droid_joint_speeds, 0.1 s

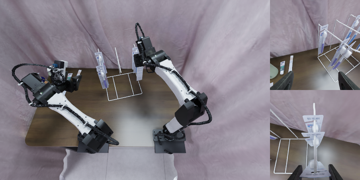R joints 31 87 91 -50 11 11, 370 -47 301, 68 18 -71, 26 -97 0, 41. L joints 55 55 67 -65 62 50, 228 297 335, 88 -27 -38, -29 -96 -1, 75. Camera -183 -11 907, 50 -1 -87, 0 -100 1

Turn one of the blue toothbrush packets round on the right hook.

[0.09, 0.01, 0.01, 0.00, 0.04, 0.03, 0.60, -0.52, -0.46, -0.35, 0.21, -0.27, -0.35, 0.25]
